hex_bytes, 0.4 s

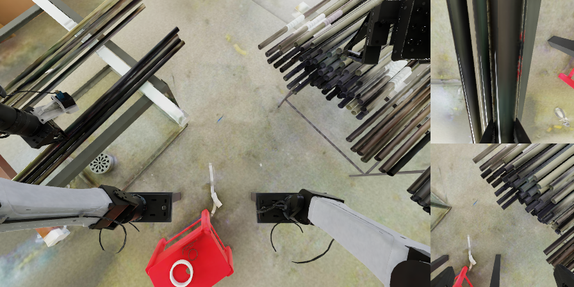R 261 238 210, -1 89 46, 100 1 0, 95. L -463 493 141, 0 100 0, 77 0 -64, 17. Camera 539, -1 97 23, 100 1 0

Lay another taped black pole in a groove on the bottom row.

8008008008008008000008008017FB800800800FFF
